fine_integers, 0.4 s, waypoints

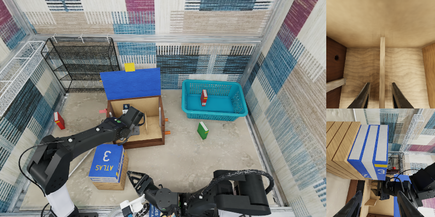R 131 56 153, 62 78 -7, 4 6 100, 54. L 393 94 101, 60 7 -79, 10 -99 -2, 33. Camera -115 -61 876, 63 -1 -78, -2 -100 0
13076,5630,15308,6564,19117,17719,5441,39299,9390,10104,-29286,-1379,-9925,3267

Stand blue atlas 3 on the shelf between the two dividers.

13065,5657,15332,6553,19132,17727,5451,32035,9646,16672,-29263,4342,-8401,4516
